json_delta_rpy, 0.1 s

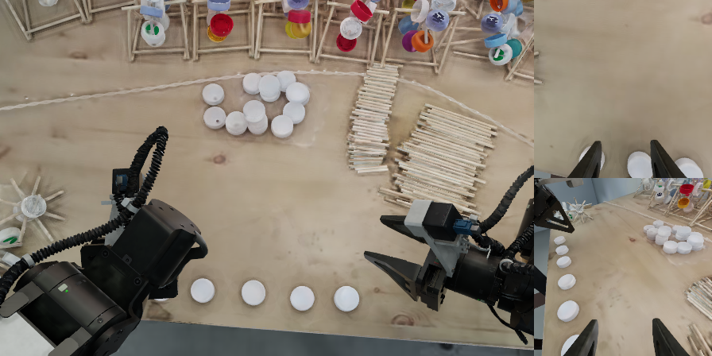R 237 -144 80, 35 86 -36, 90 -42 -11, 48. L 206 158 60, 43 13 -90, 13 -99 -8, 42. Camera 107 -9 699, 31 2 -95, 7 -100 0

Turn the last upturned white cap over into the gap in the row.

{"right": {"grip": 0.50}, "left": {"position": {"x": 2.3, "y": 2.2, "z": 0.8}, "grip": 0.46}}
